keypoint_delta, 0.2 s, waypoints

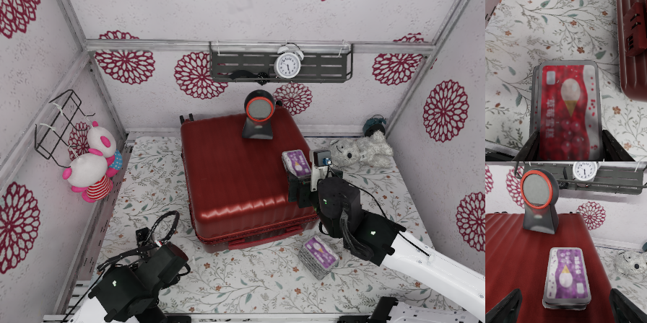R 170 563 430, -19 26 95, 98 -2 20, 88. L -210 747 252, -12 82 56, 95 -7 31, 59. Camera 879, 1 77 64, 100 -1 0

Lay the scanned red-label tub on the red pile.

R500500500496500499505500501 L496504498476502497497492503
